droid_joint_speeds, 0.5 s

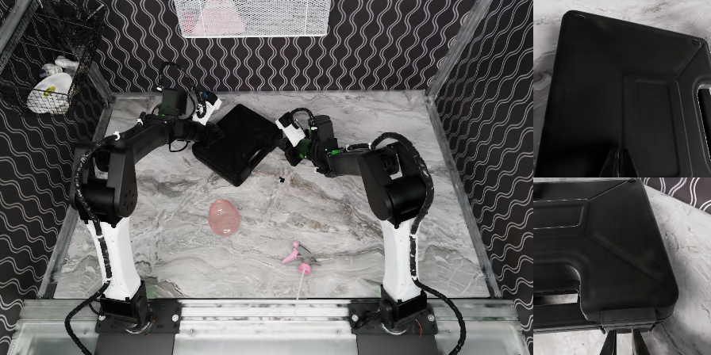R joints 20 124 71 20 -24 -15, 494 -49 47, 57 65 -50, 75 -66 -1, 11. L joints -9 122 88 -19 32 12, 507 138 81, 42 -60 -68, -60 -75 28, 3. Camera -102 -22 852, 51 2 -86, 0 -100 -2

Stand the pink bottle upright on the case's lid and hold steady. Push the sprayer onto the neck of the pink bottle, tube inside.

[-0.04, -0.29, -0.32, -0.11, 0.06, 0.08, 0.89, 0.04, -0.32, -0.25, 0.04, 0.16, 0.14, 0.54]
